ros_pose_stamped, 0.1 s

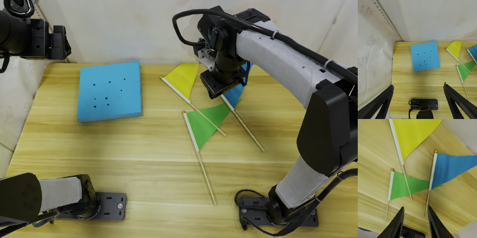R 296 -93 123, 8 3 -100, 57 -82 3, 40. L 270 292 313, 48 1 -88, 0 -100 -1, 92. Camera -78 -5 715, 44 3 -90, 3 -100 -1
right_pose: {position: {x: 0.2962, y: -0.0926, z: 0.1232}, orientation: {x: -0.953, y: -0.300, z: -0.042, w: 0.000}}
right_gripper: {position: 0.0399}
left_pose: {position: {x: 0.2698, y: 0.2918, z: 0.3133}, orientation: {x: -0.969, y: -0.001, z: -0.246, w: 0.005}}
left_gripper: {position: 0.0918}

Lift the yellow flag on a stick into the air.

right_pose: {position: {x: 0.3057, y: -0.0637, z: 0.1061}, orientation: {x: -0.940, y: -0.340, z: -0.031, w: 0.001}}
right_gripper: {position: 0.0386}
